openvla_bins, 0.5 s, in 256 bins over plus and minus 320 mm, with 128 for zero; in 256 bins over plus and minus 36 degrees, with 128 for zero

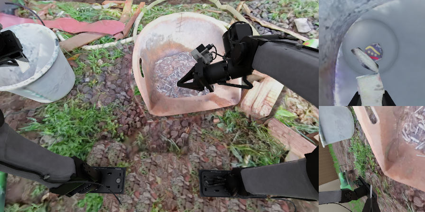R 70 -73 481, -83 18 53, 56 34 76, 1. L -454 -149 487, -15 14 98, 86 -46 20, 27. Camera 598, -1 -36 -93

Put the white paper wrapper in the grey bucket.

128 128 128 128 128 127 0 128 143 170 104 142 123 0
